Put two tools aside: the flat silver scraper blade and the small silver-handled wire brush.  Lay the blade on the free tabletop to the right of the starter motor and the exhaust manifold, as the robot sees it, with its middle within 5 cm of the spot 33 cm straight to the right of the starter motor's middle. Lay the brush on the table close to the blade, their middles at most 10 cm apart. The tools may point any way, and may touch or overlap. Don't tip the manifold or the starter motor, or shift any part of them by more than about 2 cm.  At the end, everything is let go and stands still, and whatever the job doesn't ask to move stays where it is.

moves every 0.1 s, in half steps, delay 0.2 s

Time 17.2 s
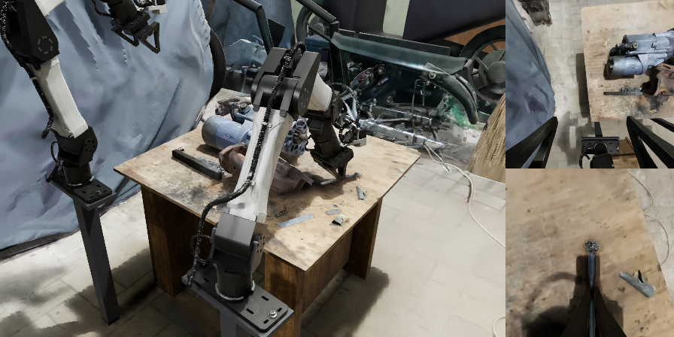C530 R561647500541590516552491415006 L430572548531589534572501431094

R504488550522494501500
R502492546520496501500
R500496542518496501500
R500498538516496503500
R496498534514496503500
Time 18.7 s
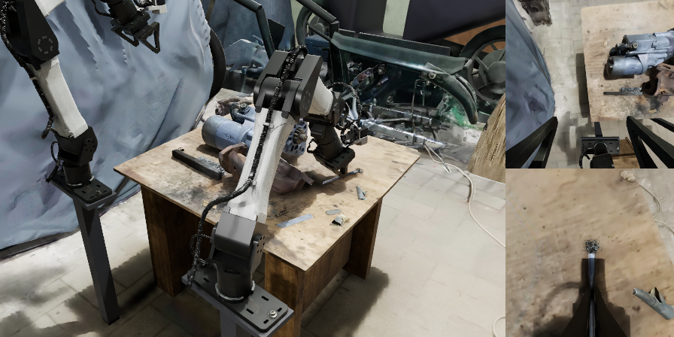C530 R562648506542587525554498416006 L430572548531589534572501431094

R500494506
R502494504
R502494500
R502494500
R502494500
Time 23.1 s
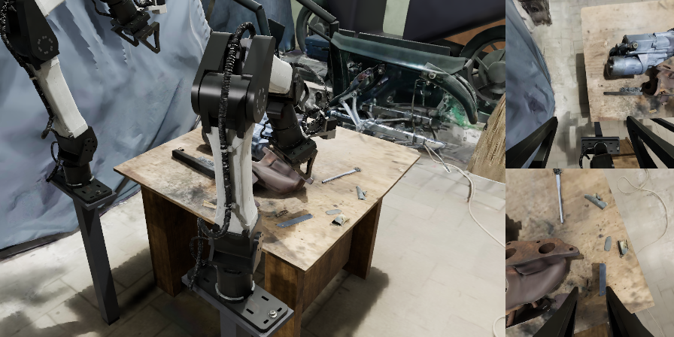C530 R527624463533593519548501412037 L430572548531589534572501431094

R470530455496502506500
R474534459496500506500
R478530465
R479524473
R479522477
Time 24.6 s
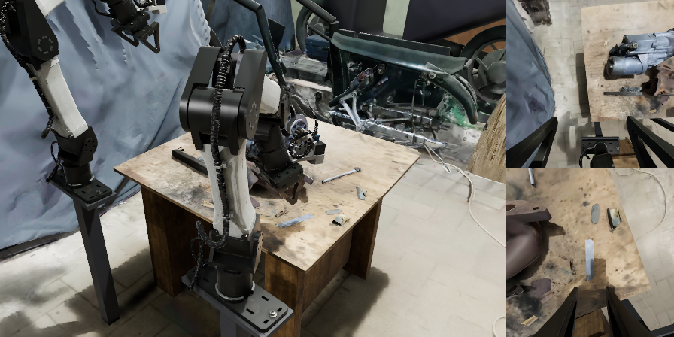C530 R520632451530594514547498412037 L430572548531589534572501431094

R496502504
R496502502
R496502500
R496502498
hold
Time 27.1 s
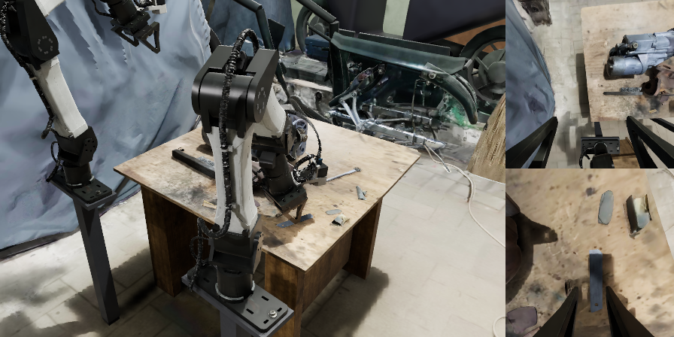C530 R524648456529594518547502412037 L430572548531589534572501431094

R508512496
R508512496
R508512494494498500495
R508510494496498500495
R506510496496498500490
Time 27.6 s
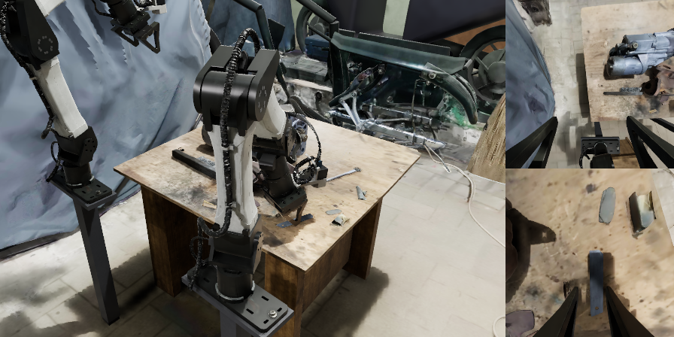C530 R524648456529594517548501412036 L430572548531589534572501431094

R504510496496500500490
R502510498496500500490
R498508496496500502490
R498508494496500502490
R496508492496500502491
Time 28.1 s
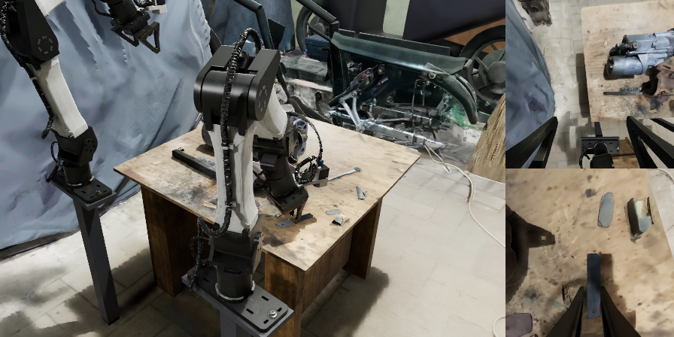C530 R525648456531594518548501412018 L430572548531589534572501431094

R496508492496500502492
R496508492496500504495
R496508492496500504495
R496508492496500502505
R496508492
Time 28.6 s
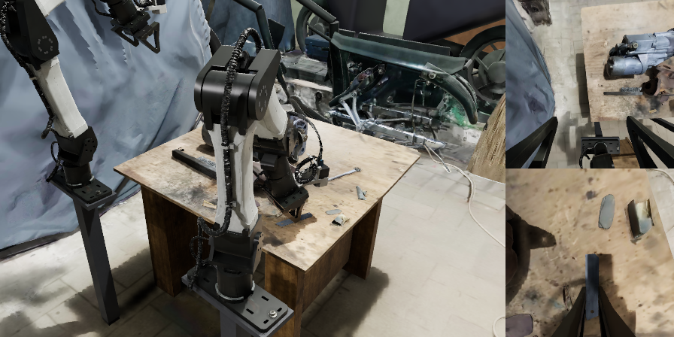C530 R525648456531594518548501412016 L430572548531589534572501431094

R496508492
R496508492
R494508492
R494508492
R496508492
R496508492
R496508492
R494508492
R494508492
R496508492
R496508492
R498486494
R502464496
R522434511
R541404528498498502500
R556400543
R556420539498492502500
R549444528490492504500
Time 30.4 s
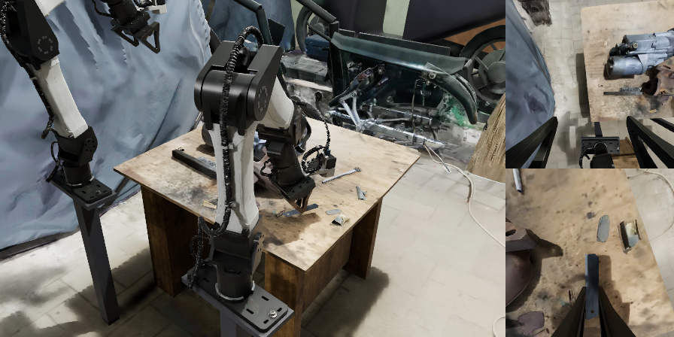C530 R532638462532593520547503412016 L430572548531589534572501431094

R549460526490490506500
R554460535492490504500
R558458541496490502500
R556468549496490502500
R554478555498490502500
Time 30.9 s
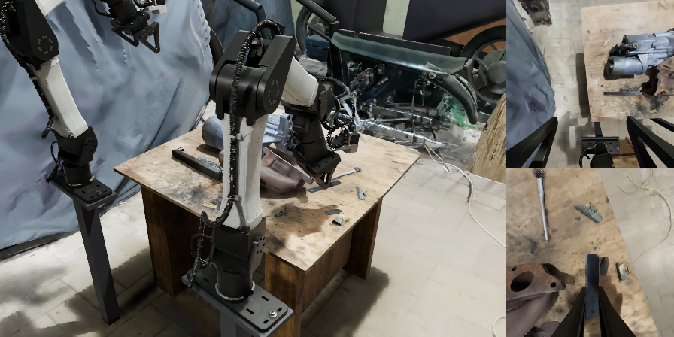C530 R546632470531594518549500413016 L430572548531589534572501431094

R550486554498492502500
R541498558498492502500
R535506564498494502500
R529510567500494502500
R516500547
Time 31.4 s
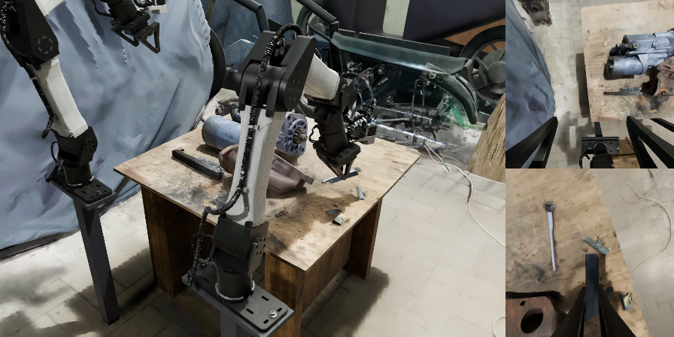C530 R558635482530594518552500415016 L430572548531589534572501431094

R506504536
R503506530
R504512534
R504512534
R506500536506498496500
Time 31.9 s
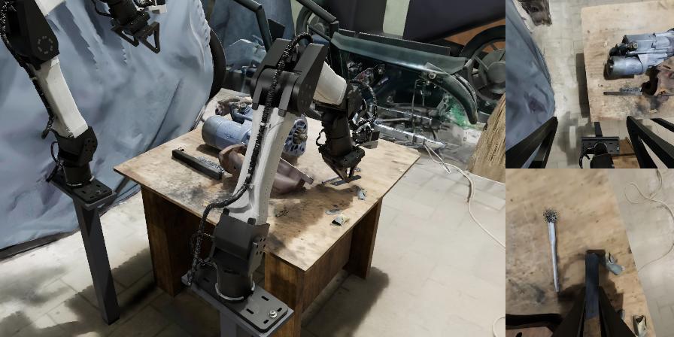C530 R560642487527595515553498415016 L430572548531589534572501431094

R506490538508498494500
R506484536510498494500
R504488534510498494500
R501492532508498496500
R501498530506498496500
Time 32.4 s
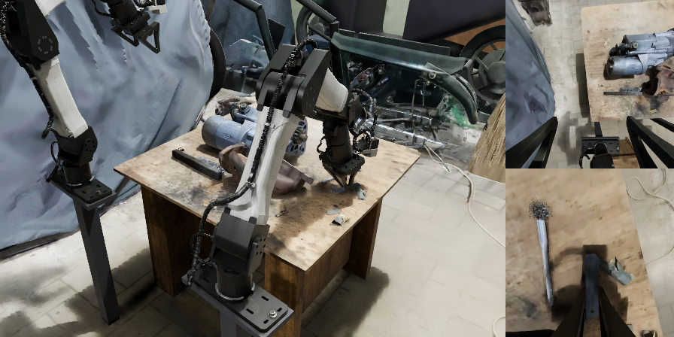C530 R561647489527595514553498415016 L430572548531589534572501431094

R499502526506498498500
R497502526506498498500
R497502524
R495502522
R493502520
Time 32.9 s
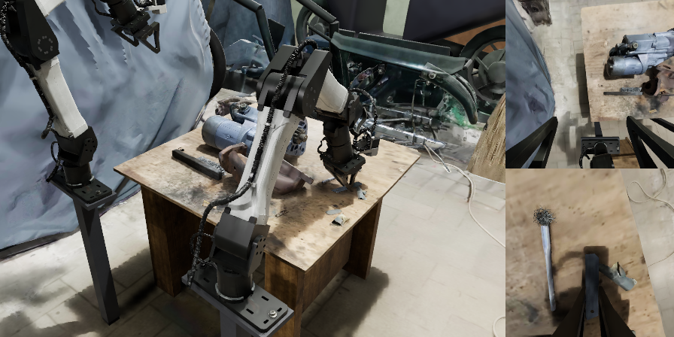C530 R562647490528595516553499415016 L430572548531589534572501431094

R493502520
R493502518
R493500518
R493500514
R494498508
R496490506
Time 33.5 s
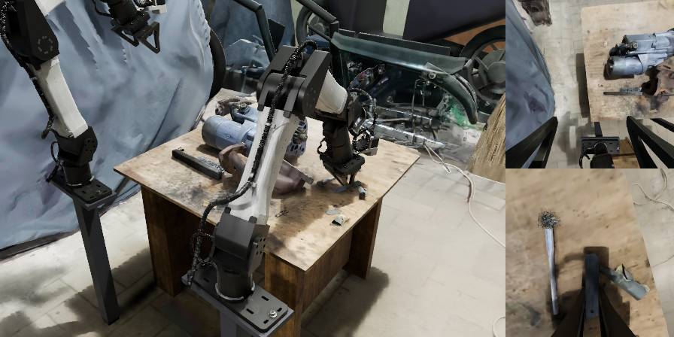C530 R562648492528594517553499415016 L430572548531589534572501431094

R496490506
R496490504
R500492502
R502492498
R504492496
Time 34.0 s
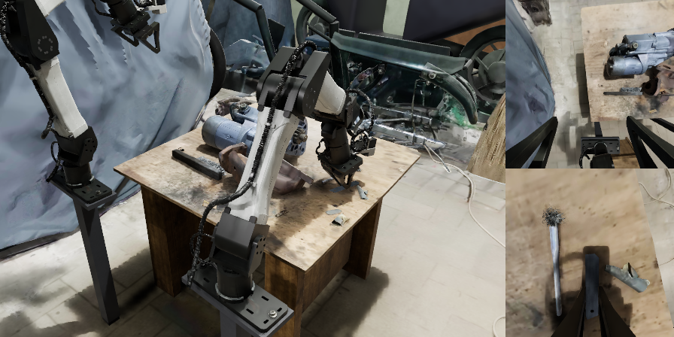C530 R561648493528594518554500416016 L430572548531589534572501431094

R502494494
R502496494
R502494496
R502494496
R502494498
R502496498
R502496498
R502496498
R502496498
R502496500
R500496500
R500496500
R500496500
R500496500
R500496500
R500496500500500498516
R500496500500500498516
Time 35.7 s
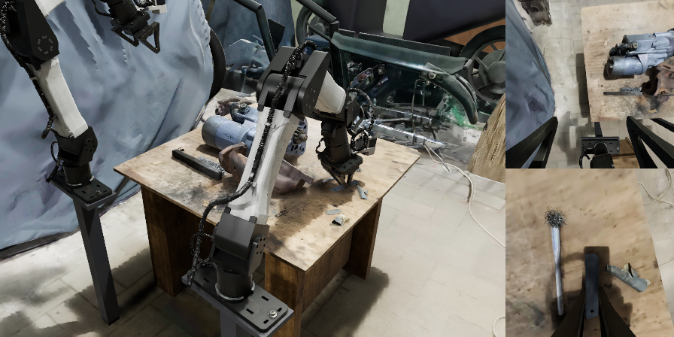C530 R561648493528594518554500416016 L430572548531589534572501431094

R502492500500500500510
R502488498
R500464498
R496440500
R488410495
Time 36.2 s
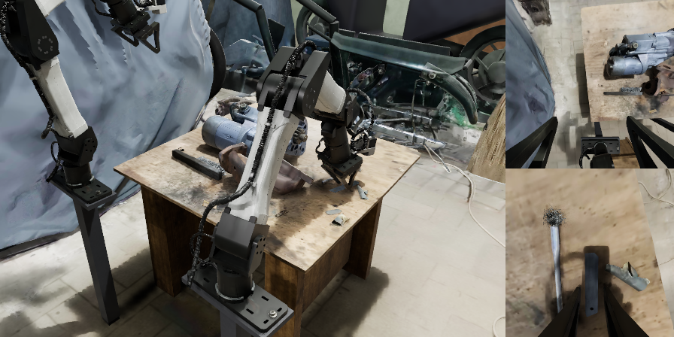C530 R561648493527595517554500416031 L430572548531589534572501431094

R478394489
R469400481
R459416476
R465454482
R476482489
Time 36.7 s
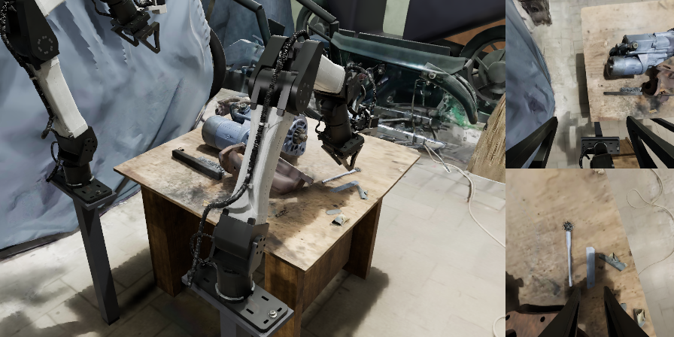C530 R559630491528594520553502416031 L430572548531589534572501431094

R488500493
R492502498
R494500500
R496500502
hold
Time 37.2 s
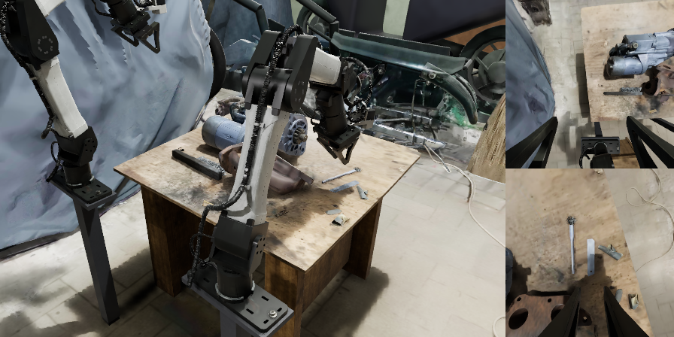C530 R556627489527594519554501416031 L430572548531589534572501431094

hold
hold
hold
hold
hold
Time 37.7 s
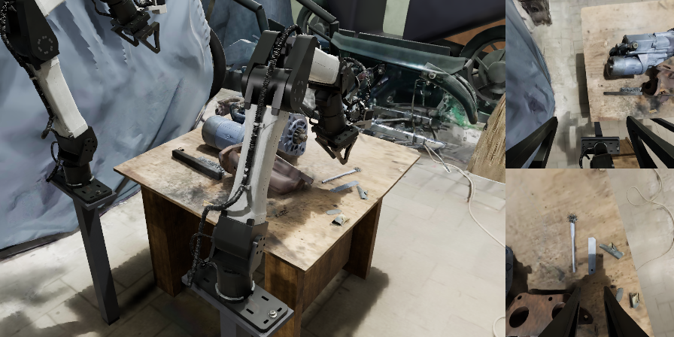C530 R555627490527594519554501416031 L430572548531589534572501431094

hold
hold
hold
hold
hold
hold
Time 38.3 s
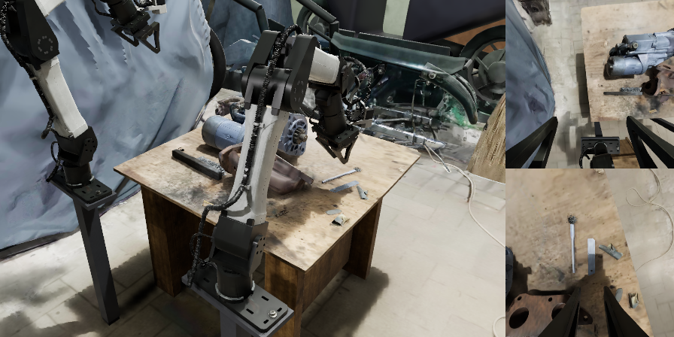C530 R556627489528594518554501416031 L430572548531589534572501431094

hold
hold
hold
hold
hold
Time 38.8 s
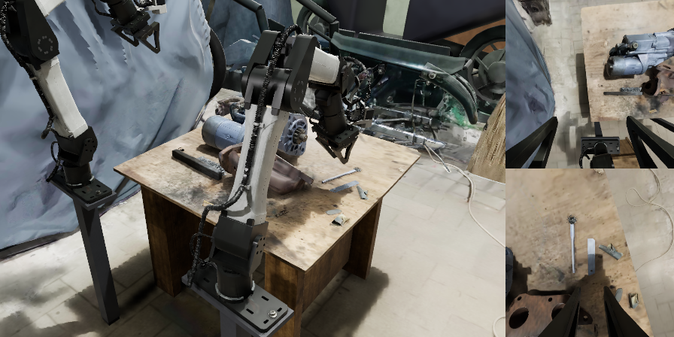C530 R556627489528594518554501416031 L430572548531589534572501431094

hold
hold
hold
hold
hold
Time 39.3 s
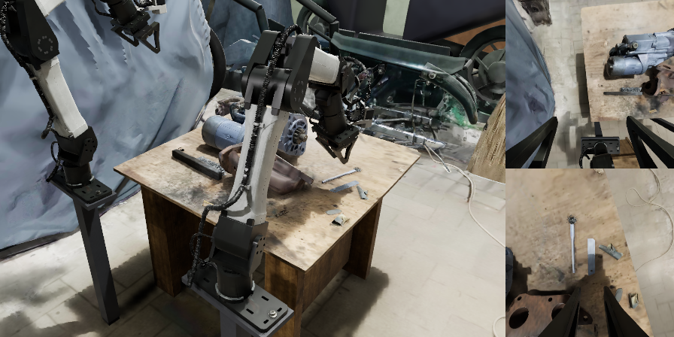C530 R556627489528594518554501416031 L430572548531589534572501431094

done
